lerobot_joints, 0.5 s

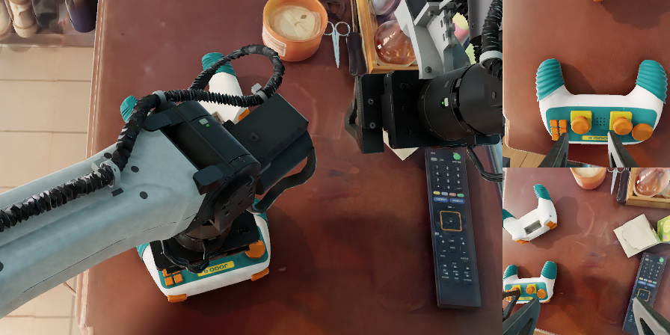R joints 2 76 73 -62 -11 -3, 302 -191 202, 40 20 -89, 15 -98 -15, 89. L joints -50 98 71 -61 -7 -65, 218 5 81, 12 4 -99, 27 -96 -1, 37. Camera 3 0 703, 44 -8 -89, -4 -100 7
{"right_j1.pos": 1.5, "right_j2.pos": 75.8, "right_j3.pos": 72.7, "right_j4.pos": -62.3, "right_j5.pos": -10.8, "right_j6.pos": -2.7, "right_grip.pos": 95, "left_j1.pos": -49.7, "left_j2.pos": 97.9, "left_j3.pos": 71.0, "left_j4.pos": -60.6, "left_j5.pos": -7.0, "left_j6.pos": -65.3, "left_grip.pos": 40}

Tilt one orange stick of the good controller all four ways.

{"right_j1.pos": 1.5, "right_j2.pos": 75.8, "right_j3.pos": 72.7, "right_j4.pos": -62.3, "right_j5.pos": -10.8, "right_j6.pos": -2.7, "right_grip.pos": 95, "left_j1.pos": -49.7, "left_j2.pos": 97.1, "left_j3.pos": 67.6, "left_j4.pos": -57.1, "left_j5.pos": -7.2, "left_j6.pos": -64.4, "left_grip.pos": 41}
